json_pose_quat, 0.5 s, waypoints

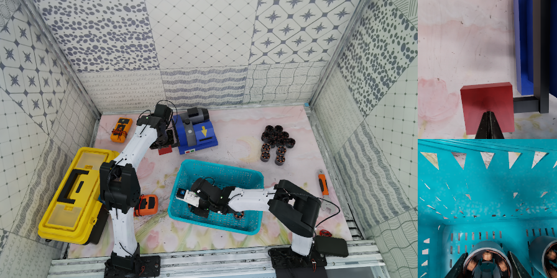R 215 79 30, 21 54 -81, 95 -31 4, 43. L 466 199 114, 29 6 -95, 14 -99 -2, 2. Camera -108 22 995, 56 -2 -83, -6 -100 -1
{"right": {"position": [0.215, 0.079, 0.030], "rotation": [0.163, -0.766, -0.566, -0.257], "gripper": 0.043}, "left": {"position": [0.466, 0.199, 0.114], "rotation": [0.018, -0.986, -0.067, -0.150], "gripper": 0.002}}

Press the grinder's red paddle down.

{"right": {"position": [0.224, 0.076, 0.104], "rotation": [0.151, -0.792, -0.534, -0.255], "gripper": 0.033}, "left": {"position": [0.466, 0.199, 0.113], "rotation": [0.014, -0.986, -0.066, -0.149]}}
